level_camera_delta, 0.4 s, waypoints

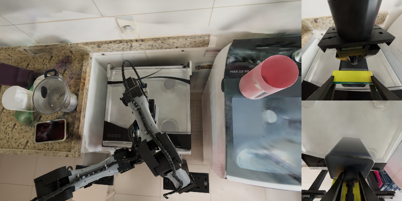R -164 861 157, -1 100 -6, 100 1 0, 33. L -177 837 99, 6 44 89, 100 3 -9, 68. Camera 937, -16 96 23, 99 16 0

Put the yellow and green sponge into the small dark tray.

R500495501500500499527 L450463487495492491492
